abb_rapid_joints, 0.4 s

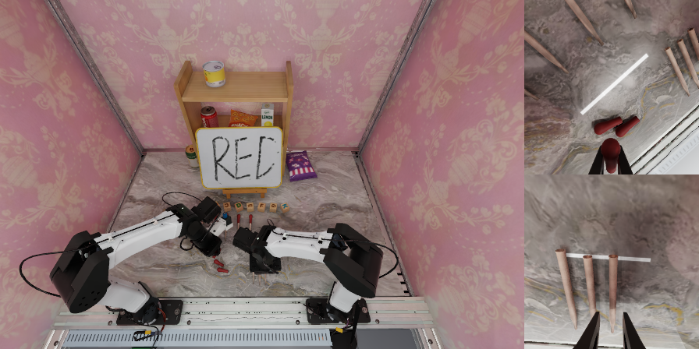R joints 61 94 54 -50 0 59, 127 -70 28, -1 1 -100, 4 -100 -1, 21. L joints -39 85 53 -51 16 -2, 176 102 68, -9 -29 -95, -60 -74 28, 12. Camera -122 -64 874, 63 0 -78, -1 -100 -1
T_ROB_R: MoveAbsJ [61.4,94.2,54.4,-49.8,-0.1,59.0], vmax, fine, tool0;
T_ROB_R: g_MoveTo 21.0;
T_ROB_L: MoveAbsJ [-38.9,85.3,53.1,-51.2,16.2,-1.9], vmax, fine, tool0;
T_ROB_L: g_MoveTo 12.3;

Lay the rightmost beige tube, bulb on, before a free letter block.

T_ROB_R: MoveAbsJ [61.6,94.9,54.4,-50.2,0.2,59.1], vmax, fine, tool0;
T_ROB_R: g_MoveTo 21.5;
T_ROB_L: MoveAbsJ [-33.3,89.1,55.8,-39.4,28.4,-16.4], vmax, fine, tool0;
T_ROB_L: g_MoveTo 9.1;
